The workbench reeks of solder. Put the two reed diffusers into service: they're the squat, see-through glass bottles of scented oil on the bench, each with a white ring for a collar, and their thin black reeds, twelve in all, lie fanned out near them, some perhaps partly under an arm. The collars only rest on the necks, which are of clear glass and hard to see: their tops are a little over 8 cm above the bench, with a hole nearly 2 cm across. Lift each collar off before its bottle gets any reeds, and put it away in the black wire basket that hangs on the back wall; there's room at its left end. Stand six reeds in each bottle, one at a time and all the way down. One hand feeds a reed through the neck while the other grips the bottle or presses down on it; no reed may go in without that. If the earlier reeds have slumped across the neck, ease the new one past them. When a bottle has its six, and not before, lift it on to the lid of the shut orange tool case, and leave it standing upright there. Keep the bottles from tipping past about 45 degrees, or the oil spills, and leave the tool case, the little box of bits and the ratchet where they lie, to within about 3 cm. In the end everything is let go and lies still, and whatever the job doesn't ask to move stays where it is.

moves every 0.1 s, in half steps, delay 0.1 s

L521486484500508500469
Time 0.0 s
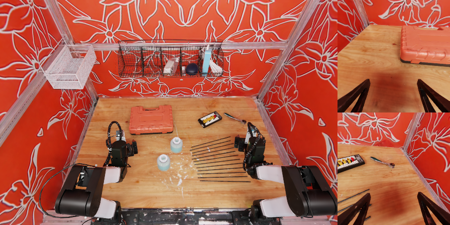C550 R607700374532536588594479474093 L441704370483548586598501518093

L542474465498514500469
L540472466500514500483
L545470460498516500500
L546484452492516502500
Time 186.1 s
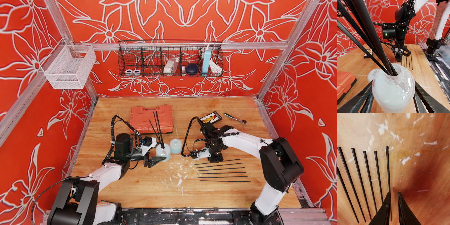C550 R558716349499600504487496599016 L495680342595519523524498403068

R507494486493500497500
R502494489
R499496496
R498496498
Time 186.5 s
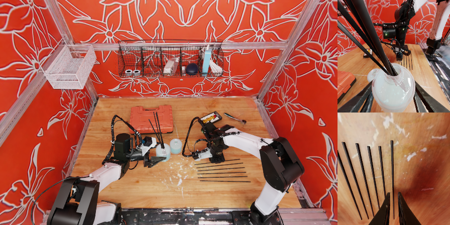C550 R559716347500600501488499599016 L495680342595519523524498403068

R496496501
R496498501
R496498503
R496498501
R496498503
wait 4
L496500529500496500490
L494500560500492500490
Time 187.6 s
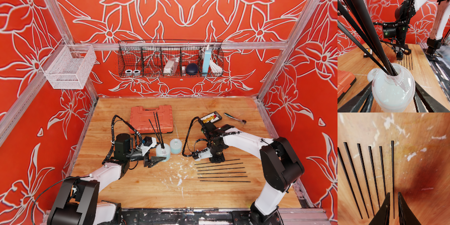C550 R559715347500600501488499599016 L495681342595519523524497403068

L494494560502492500490
L491478579510488498490
L489468590516488497490
L488470604514486497490
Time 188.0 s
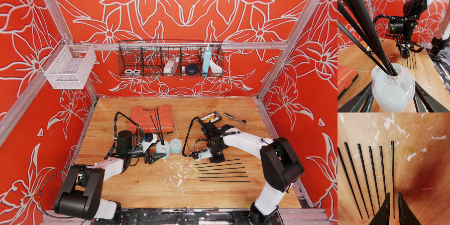C550 R559715347500600501488499599016 L494684350594522525527492404068

L488472582512488498490
L487472578512488498490
L488474584512488498490
L487478598512486498490
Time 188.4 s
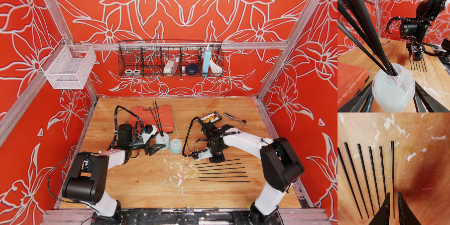C550 R559715347500600501488499599016 L493684361593522530532493406068

L485482607512482498490
L484482605512482500490
L483480601512484500490
L484480603512484500490
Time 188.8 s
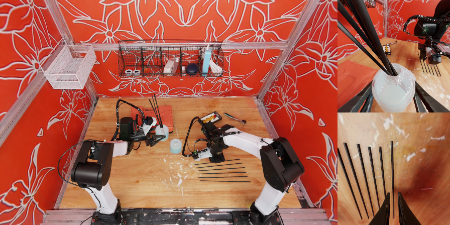C550 R559715348500600501488499599016 L492686377590522537540494408068

L482484604512482498490
L482486595510484498490
L480488596510484498490
L481486600510484498490
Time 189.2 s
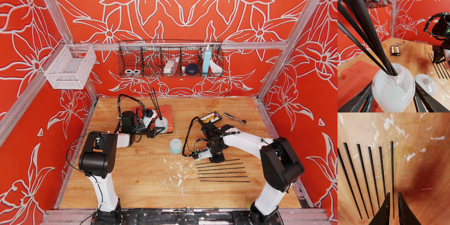C550 R559715348500600501488499599016 L491688388588522543545494411068

L481484591512484498490
L481488589510484498490
L482488583510486498490
L483484581510486500490
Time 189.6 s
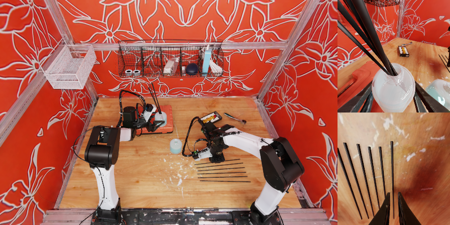C550 R559715348500600501488499599016 L490690400585522548550494414068

L483482571510488500490
L485480548508490500490
L486492531506492499490
L488502521506494499490
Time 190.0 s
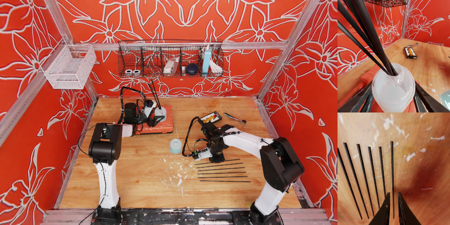C550 R559715348500600501488499599016 L489690408583522552554496416068

L487504519506496499490
L487504519508496498490
L489498516510496498490
L489498516510496498490
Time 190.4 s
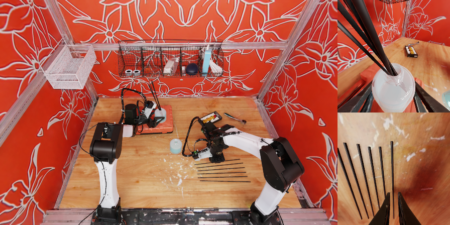C550 R559715348500600501488499599016 L489693409583522552554495416068

L489500514508496498490
L489504514506496499490
L488510513506496499490
L488510513
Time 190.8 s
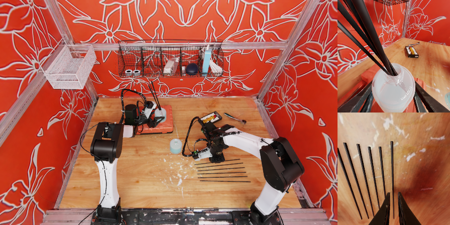C550 R559715348500600501488499599016 L489693409583521552554497416068

L488510511
L487508509
L489508508
L487508509
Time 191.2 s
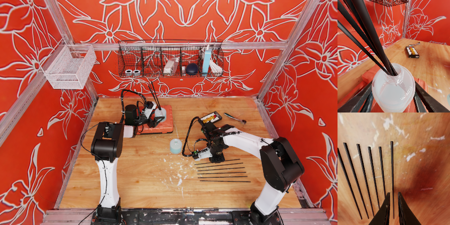C550 R559715348500600501488499599016 L489693410583520553554498416068

L487508509
L489508506
L491508506
L493508504
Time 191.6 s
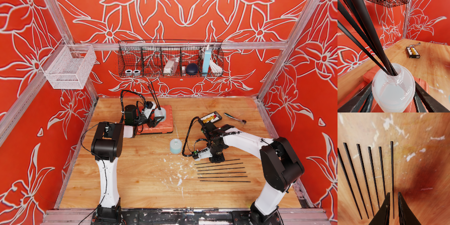C550 R559715348500600501488499599016 L488693410582519553555499416068

L495508503
L496508503
L496508501
L498508500
L498506500
L498506500
L498506500
L498506500
L498506500
L500506500
L498506500
L500506500
L500506500
L500506500
L500506500
L500506500
L500506500498500500526
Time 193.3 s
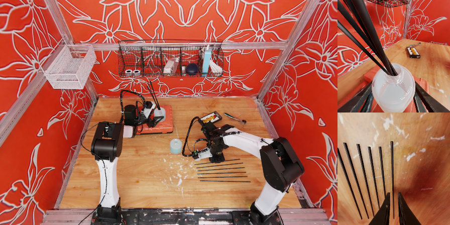C550 R559715348500600501488499599016 L488693410582518554555498416068

L500506500498500500526
L500500500500500500518
L509476496508504498500
L510470498508504498500
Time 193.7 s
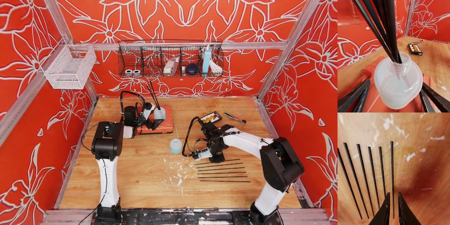C550 R559715348500600501488499599016 L486698411581522554557495418092

L510470498508504498500
L510472498508504498500
L510472498508504498500
L484466481508504498500
L457460466508502498500
L458464463506504499500
L446468456506504499500
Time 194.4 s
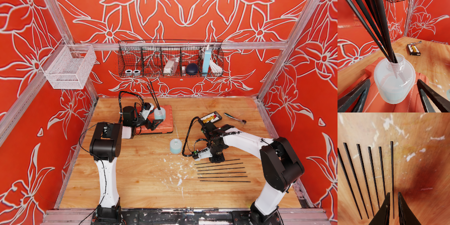C550 R559715348500600501488499599016 L484695408581521555557496418092

L446478445504506499500
L447486429500506500500
L480486422502508500500
L516486417502512500500
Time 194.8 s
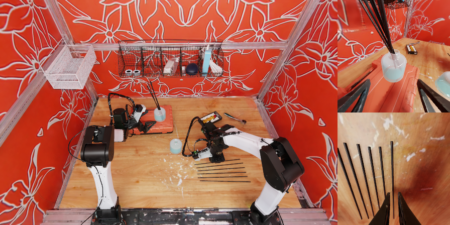C550 R559715348500600501488499599016 L474691400580520556558496418092

L544492414502514500500
L539494439504512501500
L543492440506512501500
L545490438506510501500
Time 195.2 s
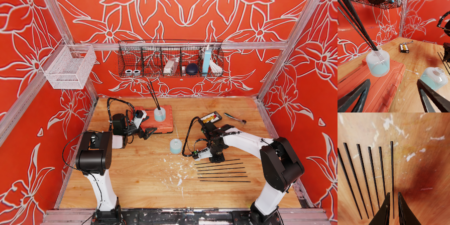C550 R559715348500600501488499599016 L479690390583521552554495416092

L552494424506510501500
L540492445506508501500
L537490450506504501500
L537494448504502499500
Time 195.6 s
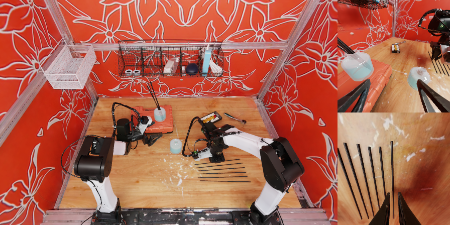C550 R559715348500600501488499599016 L486690380586520546548496412092

L542496437502502500500
L537494450
L529492462504502499500
L522496469
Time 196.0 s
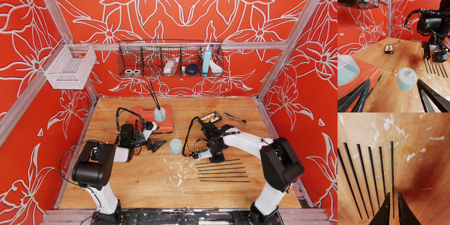C550 R559715348500600501488499599016 L493689370588520544545497411092

L520500467
L520500469502500500500
L516496476
L511496482
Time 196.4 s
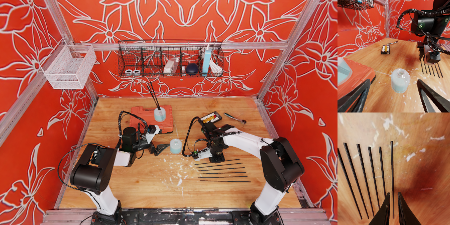C550 R559715348500600501488499599016 L496689365588520543544498410092

L511498482
L511500482500500500500
L511500484
L509502484
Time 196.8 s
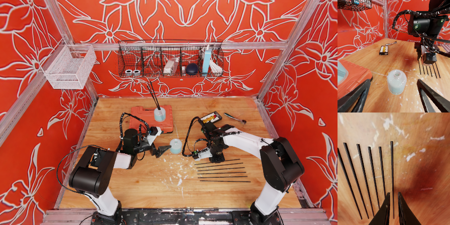C550 R559715348500600501488499599016 L498688363588520542543498410092

L506504487
L502504489
L499502496
L499502496
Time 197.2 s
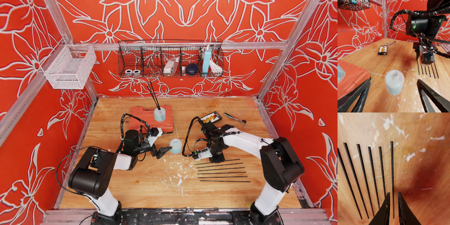C550 R559715348500600501488499599016 L499688362589520542543498410092

L501502496
L501502496
L501500496
hold
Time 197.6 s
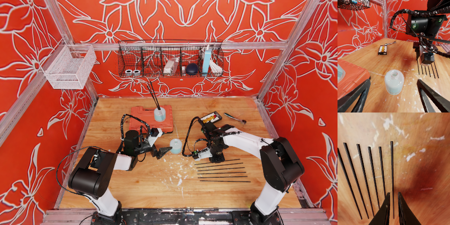C550 R559715348500600501488499599016 L499688362588520542544498410092

hold
hold
hold
hold
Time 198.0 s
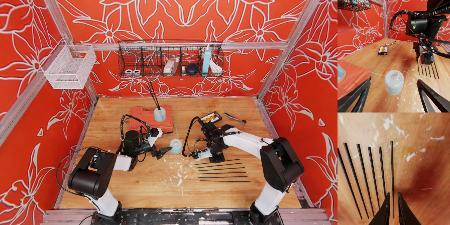C550 R559715348500600501488499599016 L499688361588520543544498410092

R500520498 L507518503
R498540498 L513532506
R499540496 L522554510
R503534493 L527572515
R503526495 L530570517
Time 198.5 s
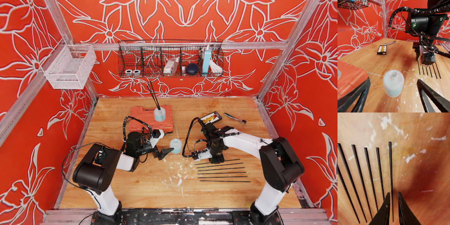C550 R558717348499600503488497599016 L502693362589520542543498410092

R503524493 L529556521
R504524491493500497500 L521530522506498499500
R506524489493500497500 L520518527507498496500
R506520489493500497500 L517516525507498496500
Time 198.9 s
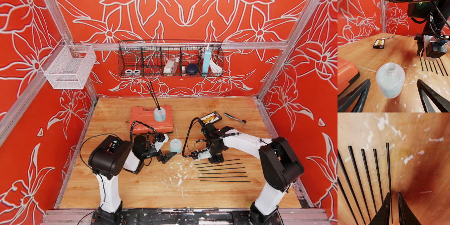C550 R558718349498600504488496599016 L506702362588522541543496410092

R505514493 L518524521
R500506498 L513524516
L513520516
L513516516
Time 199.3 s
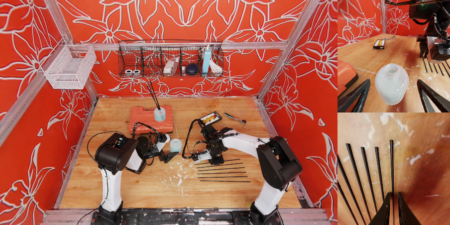C550 R559720348500600502488498599016 L508705364589520542543497410092

L513520516
L513524514
L511526514
L511524512
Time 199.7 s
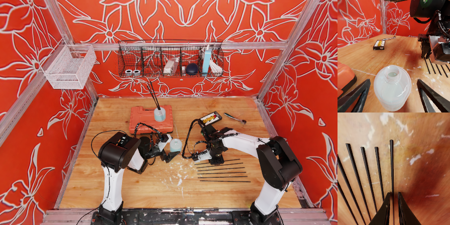C550 R559720348500600502488498599016 L510706365589519542543498410092

L506518511
L504514509
L502514508
L502514508
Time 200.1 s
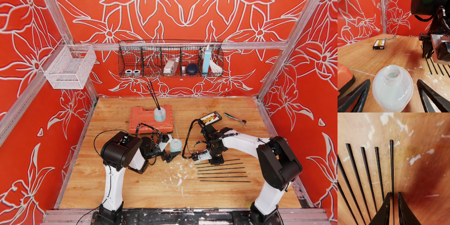C550 R559720348500600502488498599016 L511707366589519542543498410092

L502514508
L501514506
L500508502
L500504500
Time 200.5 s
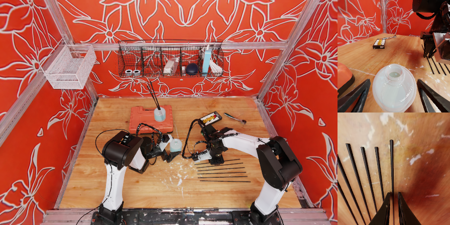C550 R559720348500600502488498599016 L511709366588520542543498410092

hold
hold
L500500500500500500467
L500500498500500500467
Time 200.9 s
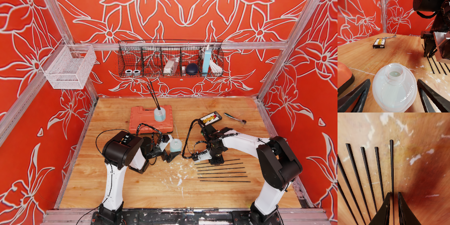C550 R559720348500600502488498599016 L511709366588520542544498410078

L502500498500500500482
L502500498500500500492
L502500498500500500492
L502500498500500500492
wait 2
L500502498
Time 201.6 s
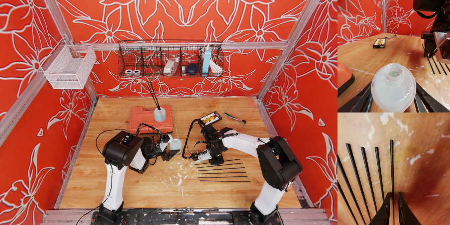C550 R559720348500600502488498599016 L511709366588520543544498410068

L500506498
L500506498
L500504498
L499506496
L500506498
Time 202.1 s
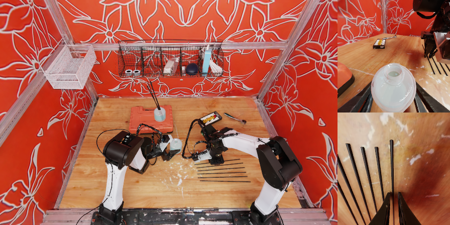C550 R559720348500600502488498599016 L511709367588519543544498410068

L500506498
L500506498
L500506498
L500506498
L500506498
L500506498
L500504498
L500504498
L500504498
L500504498
L500504498
L500504498
L500504498
L500504498
L500504498
L500504498
L500504498
L500504498
L500504498
L500504498
L500504498
R500502500498500500484 L500504498
R500502500498500500484 L500504498
R501504496 L500504498
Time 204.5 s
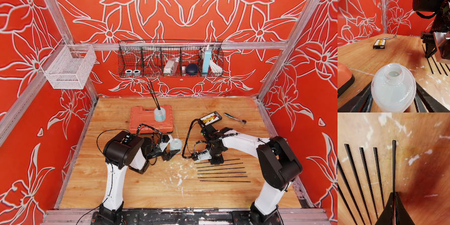C550 R559720348499600503488497599004 L511709367588519543544499410068

R499502496 L500504498
R499502496 L500504498
R501502496 L500504498
R501502496 L500504498
R499502496 L500504498
R499482496499500494499 L500504498
R501462496498500490499 L500504498
R502422498499500494499 L500504498
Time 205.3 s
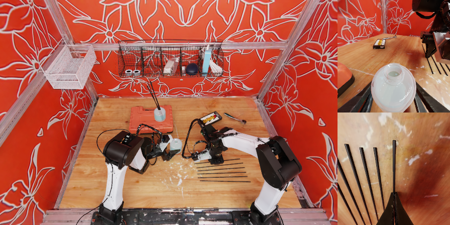C550 R559719348500600501487499599002 L511709367588519543544499410068

R502388500502502498499 L500504498
R489378508507508513499 L500504498
R478374513512514528499 L500504498
R468380514514518540499
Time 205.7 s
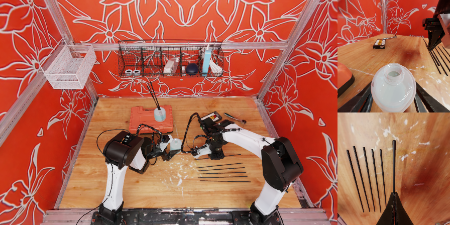C550 R556708349498600501487499599002 L511709367588519543544499410068

R463384520515522546499
R460386522516522548499 L500504498
R456384525516524552499
R456384525519524553499 L500504498
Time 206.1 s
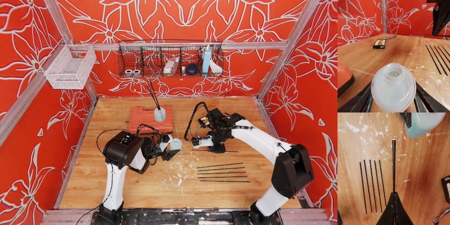C550 R551695352479598507497492600002 L511709367588519543544499410068

R456382527519524553499 L500504498
R453382532521524555499 L500504498
R450382534523524557499
R450386534526524558499 L500504498
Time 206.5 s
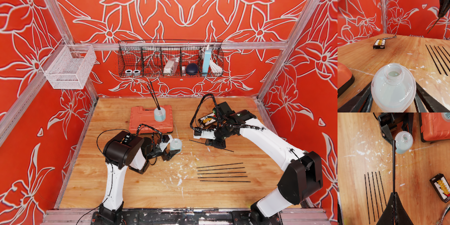C550 R546684354460591513509490599002 L511709367588519543544499410068

R452386534526524560499
R451392530526524560499
R453400528524524558499 L500504498
R451404528524524560499
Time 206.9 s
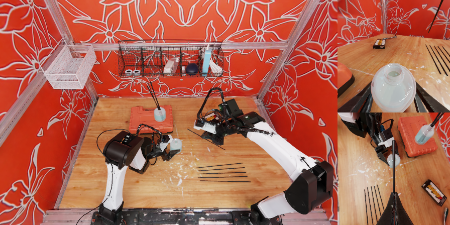C550 R540674357442577525523486596002 L511709367588519543544499410068

R449402531526524560499
R447402529529524562499 L500504498
R442400528531524563499
R438400525531524563499
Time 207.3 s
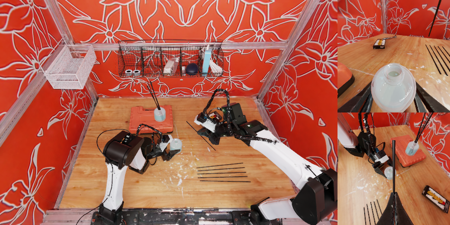C550 R534670359430562536537489592002 L511709367588519543544499410068

R440398526533524565499
R442398528536526566499 L500504498
R451398528536530566499
R454394527538532568499
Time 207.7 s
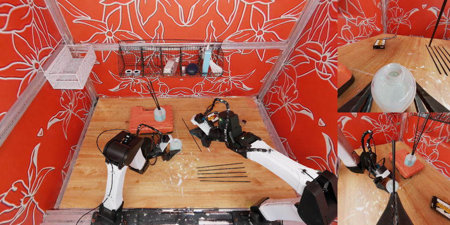C550 R524669360422543545547494588002 L511709367588519543544499410068

R456390527538534570499
R460400534534528560499
R467414539528524547499
R478424541524520538499
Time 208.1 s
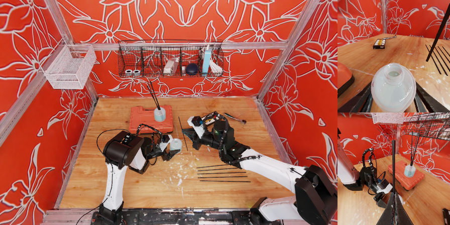C550 R514667362420521555556498583002 L511709367588519543544499410068

R486428531523518532499
R487430525522514528499
R490434520519512525499
R491436518517510523499
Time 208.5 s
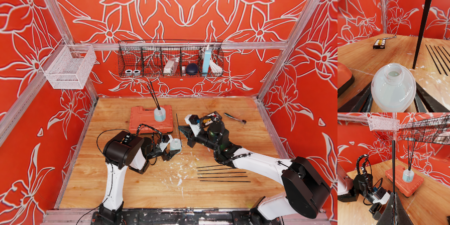C550 R511667365421516559559499580002 L511709367588519543544499410068

R491436518517510523499
R487436517517510523499
R487438517517510523499
R493436514516508521499 L500504498
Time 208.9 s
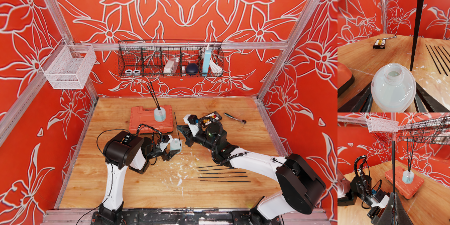C550 R510667367421513560561499580002 L511709367588519543544498410068

R496436511516508519499
R500434510514508518499
R500436508514508518499
R500434508514508518499
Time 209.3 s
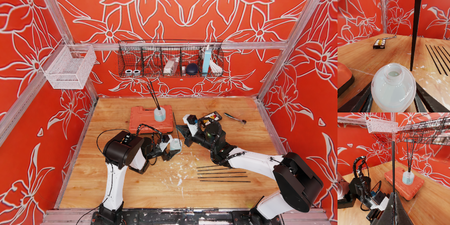C550 R509667367422512561561500579002 L511709367588519543544498410068

R500438508516506517499
R501448506513504514499
R503466504508502509499 L500504498
R502482500505502505499
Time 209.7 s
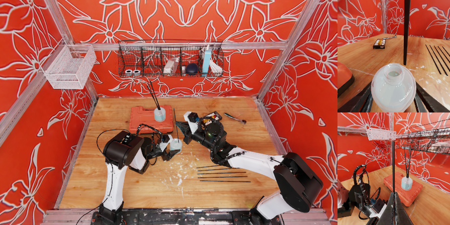C550 R508661368423504563563499577002 L511709367588519543544498410068

R502490500 L500504498
R502496498
hold
R501502496 L498504498
